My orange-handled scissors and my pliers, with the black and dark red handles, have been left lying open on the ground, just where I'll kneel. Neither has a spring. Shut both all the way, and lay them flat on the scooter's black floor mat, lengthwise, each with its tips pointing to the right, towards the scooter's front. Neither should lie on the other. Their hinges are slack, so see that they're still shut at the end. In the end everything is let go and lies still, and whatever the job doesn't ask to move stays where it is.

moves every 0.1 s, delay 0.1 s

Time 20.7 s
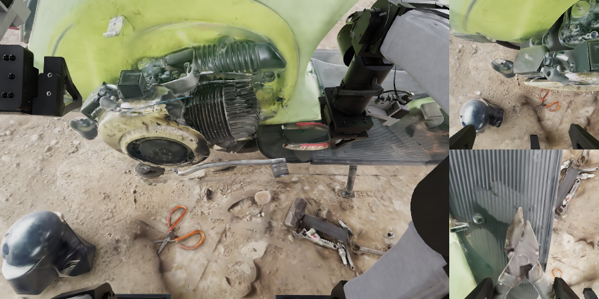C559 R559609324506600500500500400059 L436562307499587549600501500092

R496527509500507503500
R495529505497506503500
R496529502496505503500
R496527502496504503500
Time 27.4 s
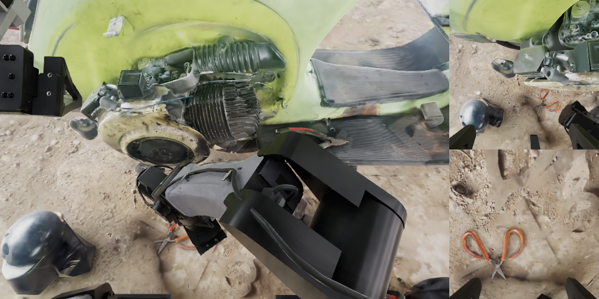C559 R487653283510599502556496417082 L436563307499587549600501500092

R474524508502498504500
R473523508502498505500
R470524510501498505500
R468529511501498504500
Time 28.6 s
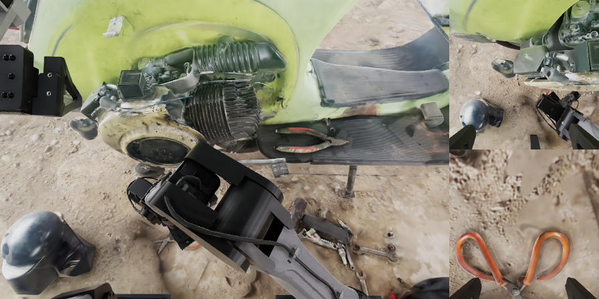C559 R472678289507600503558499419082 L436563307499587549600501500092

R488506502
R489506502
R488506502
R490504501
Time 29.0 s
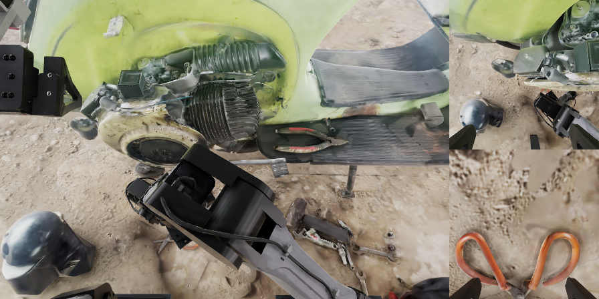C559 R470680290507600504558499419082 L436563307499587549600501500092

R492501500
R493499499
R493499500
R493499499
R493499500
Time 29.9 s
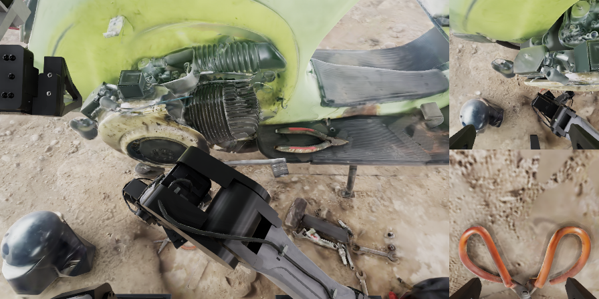C559 R468681290505600504559500419082 L436563307499587549600501500092

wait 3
R502502502499500501500
R504504503498500502500
R504508504498500503500
R505511504498499503500
R507514503
R508514502
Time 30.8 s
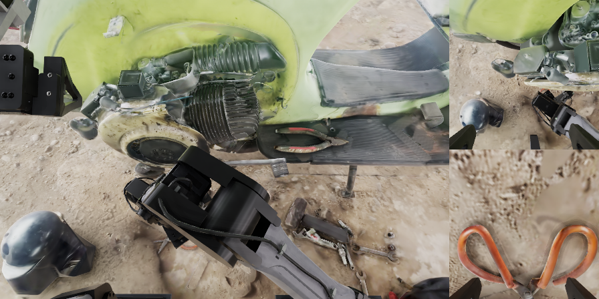C559 R467682291502600502558501419082 L436563307499587549600501500092

R507512500
R507511500
R506510501
R506508501
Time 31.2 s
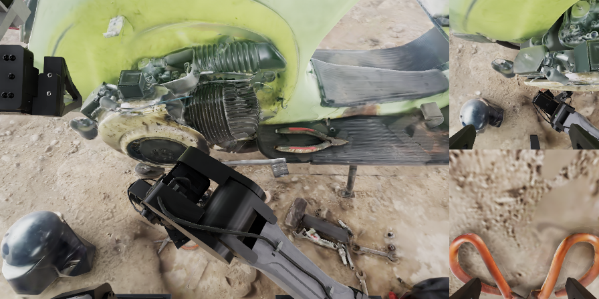C559 R467685290502600502558500419082 L436563307499587549600501500092

R506507501
R505507502
R505507502
R505507502
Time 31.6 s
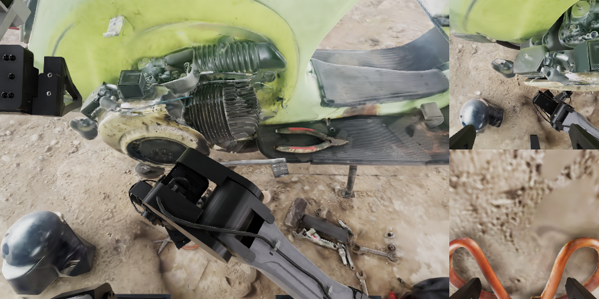C559 R468687290502600502558500419082 L436563307499587549600501500092

R505505502
R504503503
R503501503
R504501503
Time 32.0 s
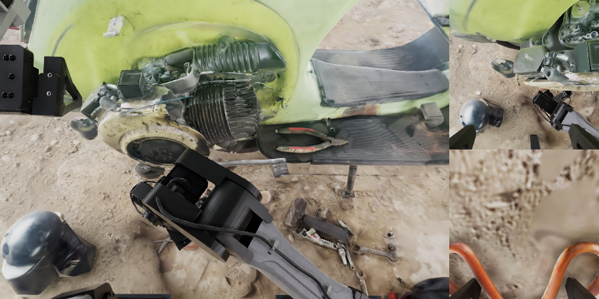C559 R468688290502600501558500419082 L436563307499587549600501500092

R504501503
R504501502
R504501501
R504501499
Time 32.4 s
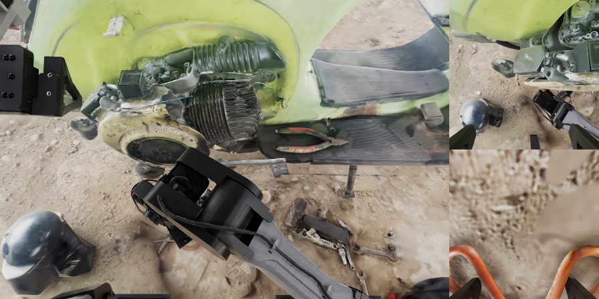C559 R468688291502600502559500419082 L436563307499587549600501500092

R503501498
R503501498
R502500499
R502500499
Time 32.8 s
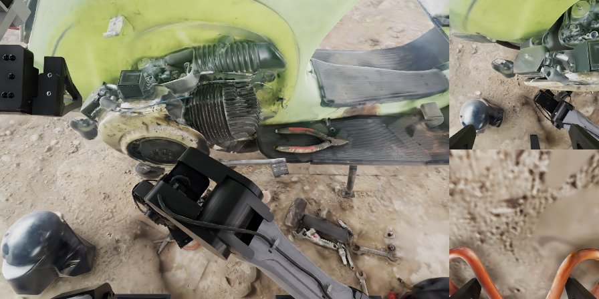C559 R469689291502600502560500420082 L436563307499587549600501500092

hold
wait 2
R500500500500501500495
R500500500500501500495
R500500500500501500490
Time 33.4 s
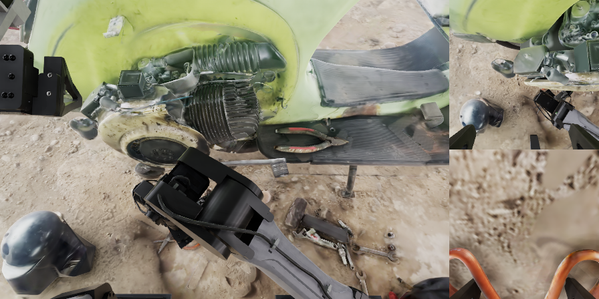C559 R469689291502600501560500420079 L436563307499587549600501500092

R500500500500501500490
R500500500500500500490
R500500500500500500490
R500500500500500500490
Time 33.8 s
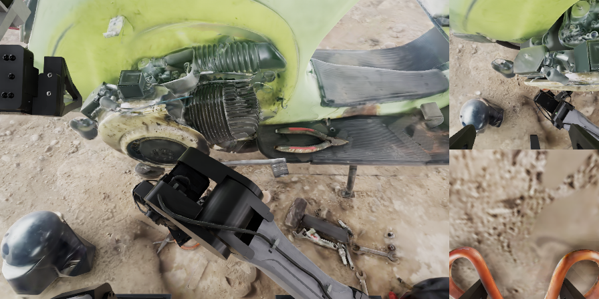C559 R469689291502600501560500420065 L436563307499587549600501500092

R500500500500500500490
R500500500500500499490
R501500500500500499490
R501500501500500499490
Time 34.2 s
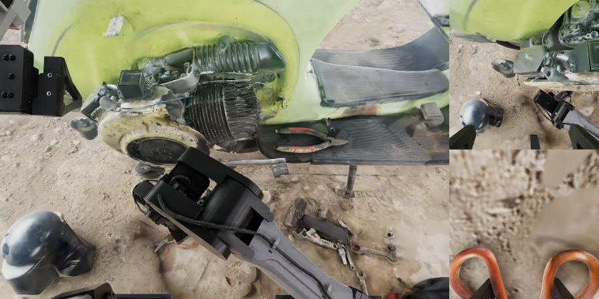C559 R469689291502600501560500420051 L436563307499587549600501500092

R500500501500500499490
R500500501500500499490
R500499501500500500490
R500500501500500500490
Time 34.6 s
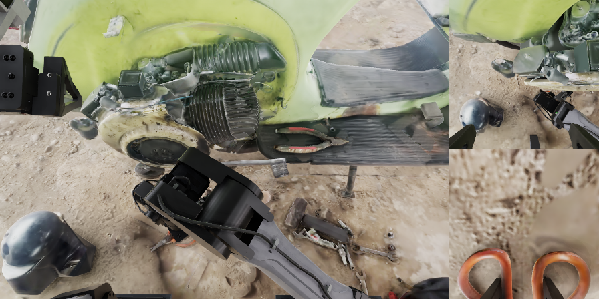C559 R469689291502600501560499420037 L436563307499587549600501500092

R500500501500500500490
R500499501500500500490
R500500501500500500490
R500500501501500500490
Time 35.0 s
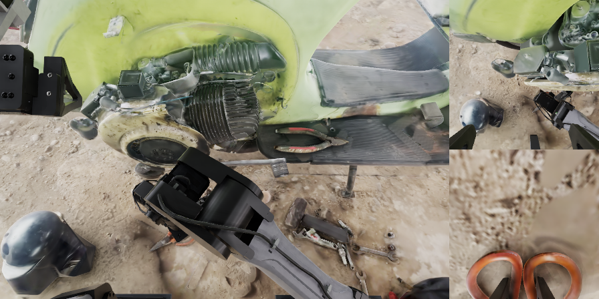C559 R469689290502600501560499420026 L436563307499587549600501500092

R500500501501500500495
R500500501501500500495
R501492499501499500495
R503485497500497500505
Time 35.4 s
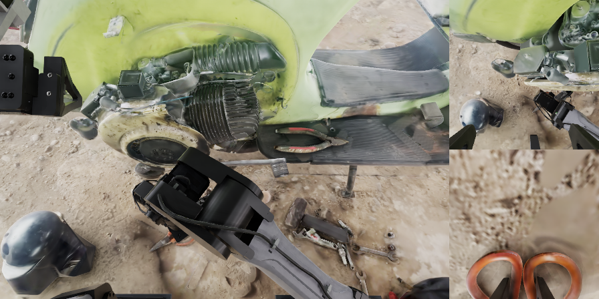C559 R469689290502600501560499420026 L436563307499587549600501500092

R512466487500490500500
R521446476500483500500
R514448481501485501500
R496458495503489504500
R488476502504493505500
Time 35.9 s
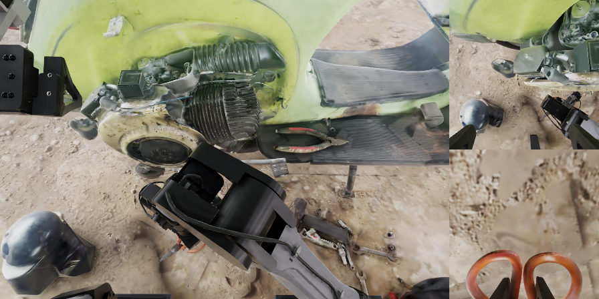C559 R477680285505600498567496426026 L436563307499587549600501500092

R494487498502495502500
R494487498502496502500
R494488498502496502500
R495488498502497502500
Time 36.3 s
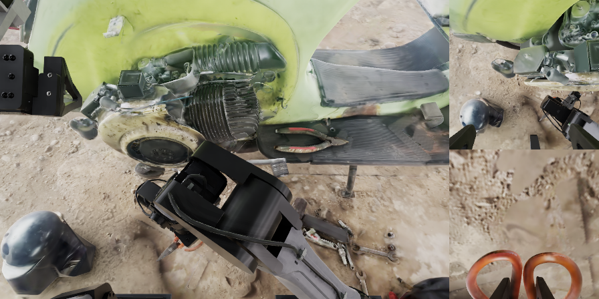C559 R476678285504600499569497428026 L436563307499587549600501500092

R496489500502498502500
R497493502
R499497502
R501501500
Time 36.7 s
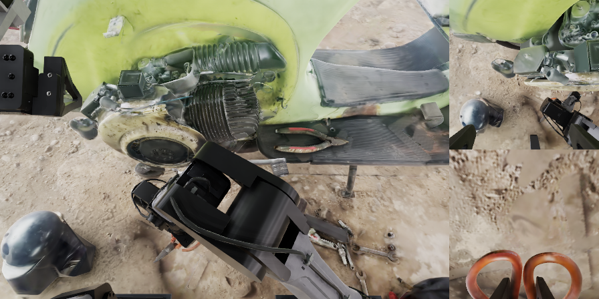C559 R474675285501600501571500430026 L436563307499587549600501500092

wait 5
R510484491500492499500
R519466482500484500500
R525451478500477500500
R521444481501474502500
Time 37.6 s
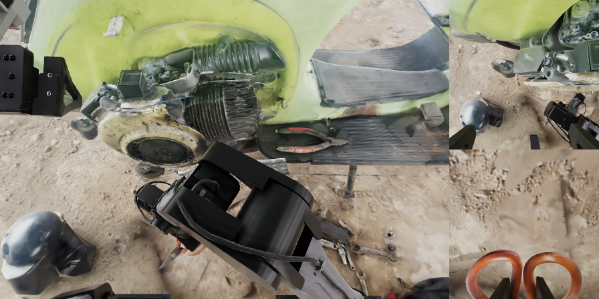C559 R479670281503600501576498435026 L436563307499587549600501500092

R521448486500472501500
R526454486499471498500
R529458488499470497500
R530459492499470496500
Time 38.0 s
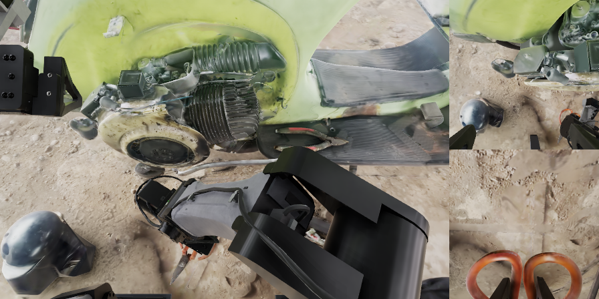C559 R485652277498600503590503458026 L436563307499587549600501500092

R531459497499470496500
R531459502499470496500
R533461506498471496500
R533462507498470496500
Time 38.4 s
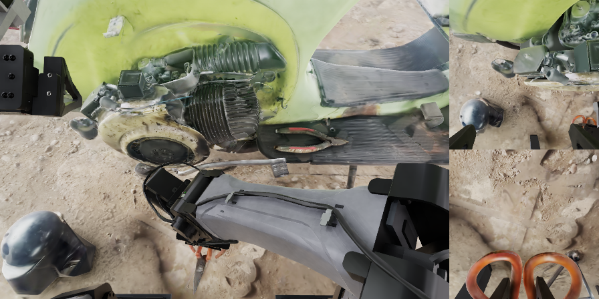C559 R492638277497600504599503485026 L436563307499587549600501500092

R532462509498469496500
R529460511498469498500
R526457515499468499500
R525456517499468501500
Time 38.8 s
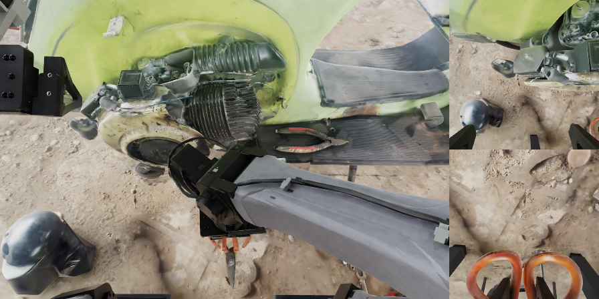C559 R504627279500600502599499512026 L436563307499587549600501500092

R528458516499468501500
R531460515499468501500
R535462513499467501500
R537463512499467502500
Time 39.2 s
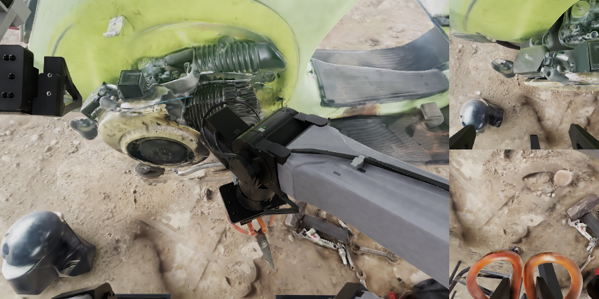C559 R514616285501600502593499538026 L436563307499587549600501500092

R537467511498468502500
R536470509498469503500
R529476508499473503500
R528479508499474504500
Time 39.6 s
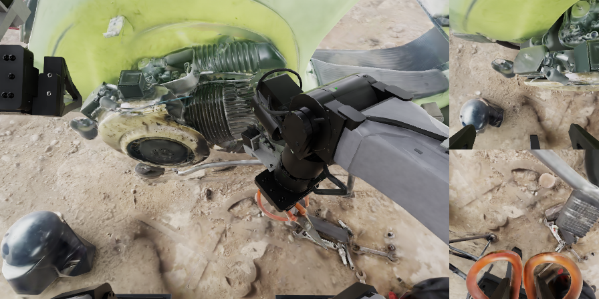C559 R529608289502600501580498560026 L436563307499587549600501500092

R529480510500475504500
R531480513500476505500
R531483516501476505500
R531485518501476505500
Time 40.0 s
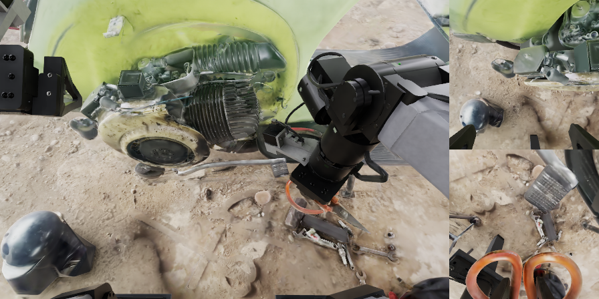C559 R542604291503600499567499574026 L436563307499587549600501500092

R532488521500476505500
R521492518500480505500
R520497522499481505500
R522499526500481504500
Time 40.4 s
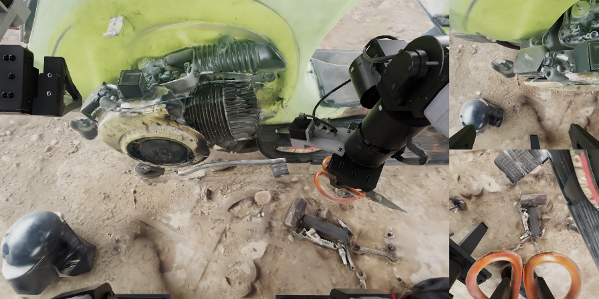C559 R554601295503600499554499584026 L436563307499587549600501500092

R529499532500482504500
R523499529501486504500
R522501531502485504500
R523503535503485503500
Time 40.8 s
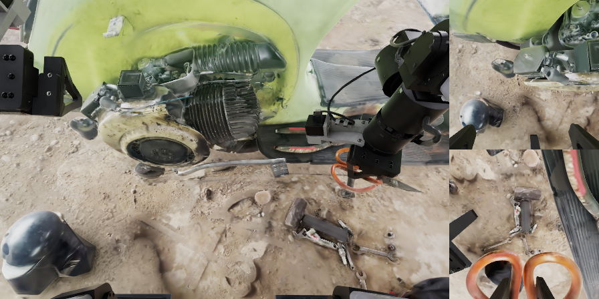C559 R562602300502600496541502591026 L436563307499587549600501500092

R529505541503485503500
R524505537503488503500
R524506539504488502500
R525507541504488501500
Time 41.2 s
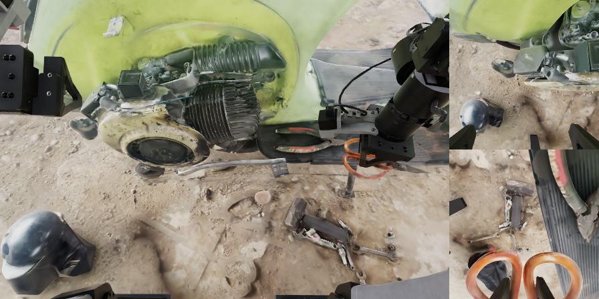C559 R570603307502600495530505595026 L436563307499587549600501500092

R530509546504487501500
R525509540504490501500
R525512538504490500500
R526512537504490500500
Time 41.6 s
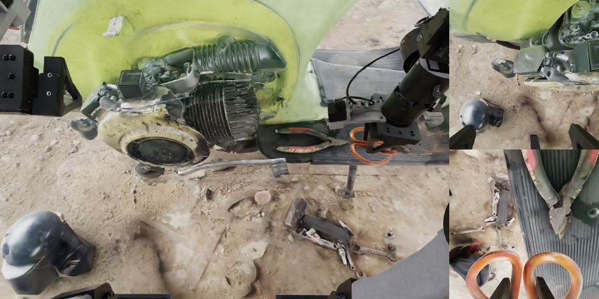C559 R577606316502600495519505598026 L436563307499587549600501500092

R530514541504490499500
R531517541504491499500
R524514533503493499500
R517516525503494499500
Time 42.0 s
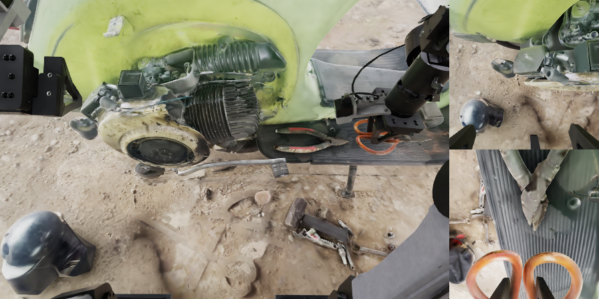C559 R584610325503600496510504599026 L436563307499587549600501500092

R513518520503495500500
R511521518503496500500
R511523517503497500500
R510524514502497500500
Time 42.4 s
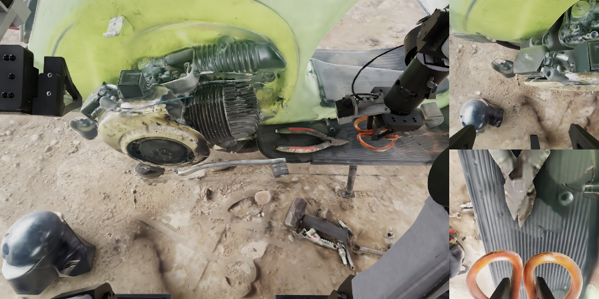C559 R586612328504600497505502600026 L436563307499587549600501500092

R509524512
R508524510
R508523510500499501500
R508523509
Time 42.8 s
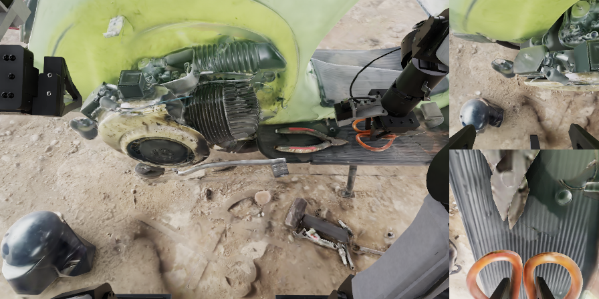C559 R587615330505600499502501600026 L436563307499587549600501500092

R508522509
R507519508
R506517507
R505515506
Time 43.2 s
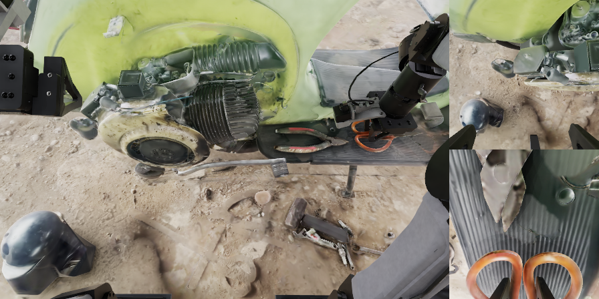C559 R588617331506600499501501600026 L436563307499587549600501500092

R505515506
R505515506
R505515506
R504513505
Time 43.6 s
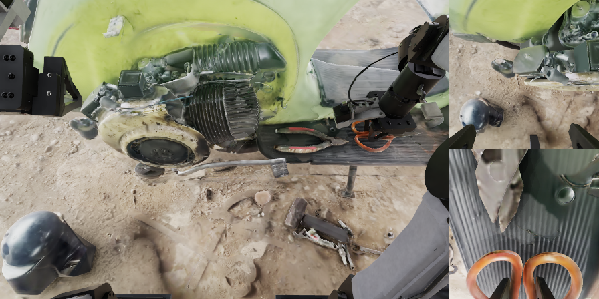C559 R589618331506600498501502600026 L436563307499587549600501500092

R502507504
R500501503
R500500503
R499500503
R500500503
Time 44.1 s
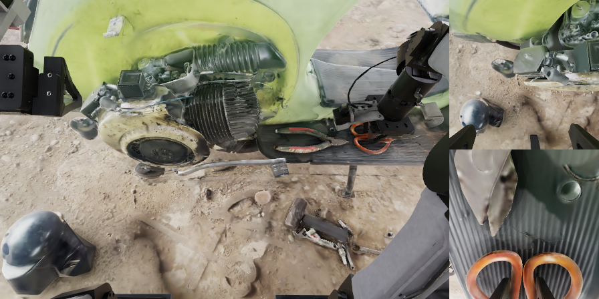C559 R590621332505600498501502600026 L436563307499587549600501500092

hold
hold
hold
R499500500501499501514
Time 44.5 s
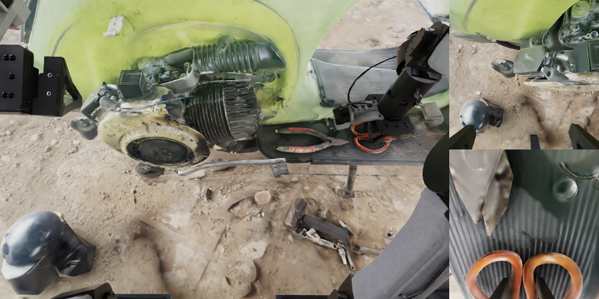C559 R590621332506600498501502600026 L436563307499587549600501500092

R499500500500499501512
R498500500500499501508
R498500499
R498500499
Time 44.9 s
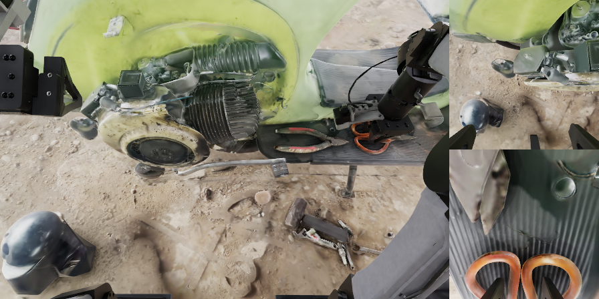C559 R590621333505600499501501600038 L436563307499587549600501500092

R498499499
R498495498
R498491498
R492476489
R485462481
R478452469
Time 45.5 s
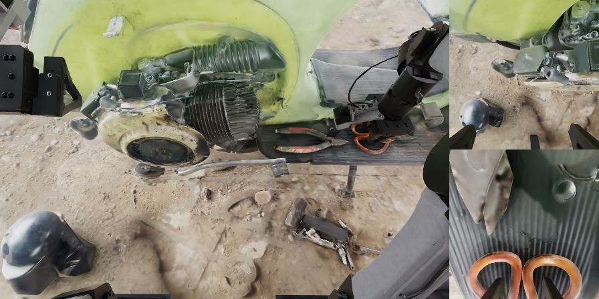C559 R589621332504600498501502600038 L436563307499587549600501500092

R474443461
R469444454
R466453448
R475471459498502501500
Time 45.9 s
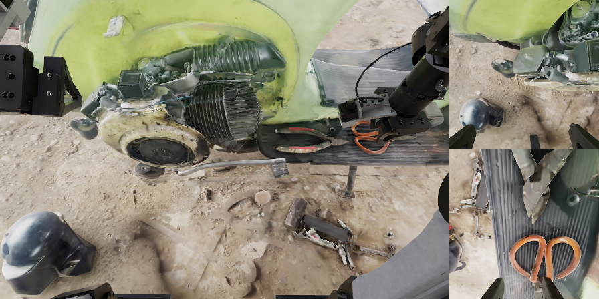C559 R584606323506600501499499600038 L436563307499587549600501500092

R483484472497502501500
R491493484497502500500
R492496488498502500500
R493496489
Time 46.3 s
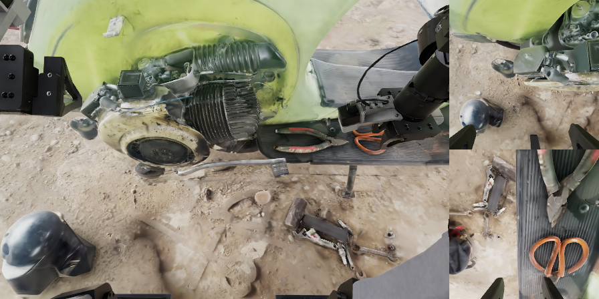C559 R581602318505600501499499600038 L436563307499587549600501500092

R493495489
R495493491
R497492494
R499495496
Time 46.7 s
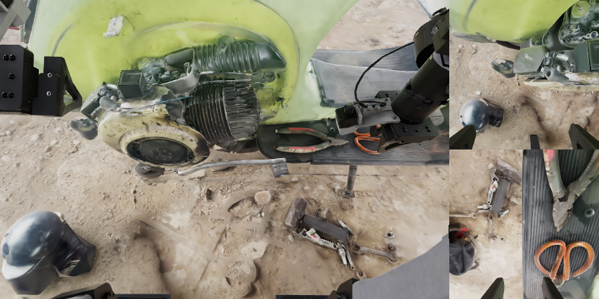C559 R579601316505600499501501600038 L436563307499587549600501500092

R500499498
hold
hold
hold
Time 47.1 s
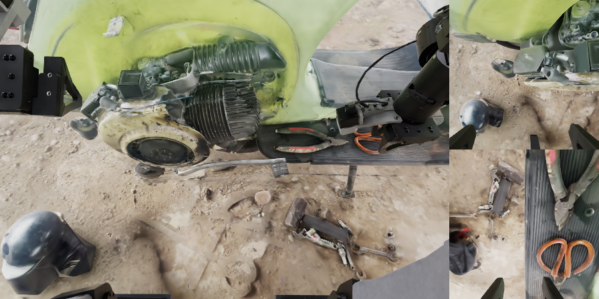C559 R579600315505600499501501600038 L436563307499587549600501500092

hold
hold
hold
hold
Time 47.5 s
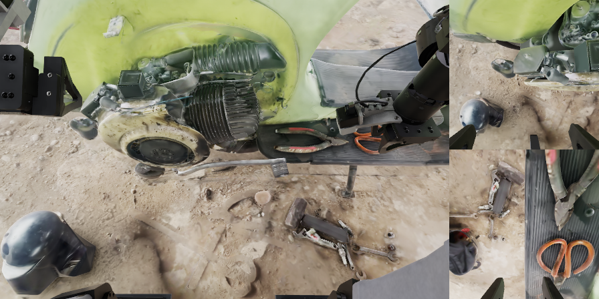C559 R579600315505600499501501600038 L436563307499587549600501500092

hold
hold
hold
hold
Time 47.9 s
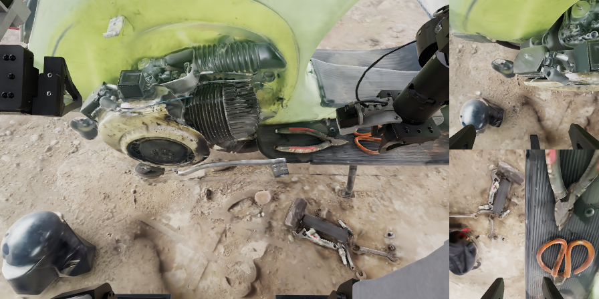C559 R579600315505600499501501600038 L436563307499587549600501500092

hold
hold
hold
hold
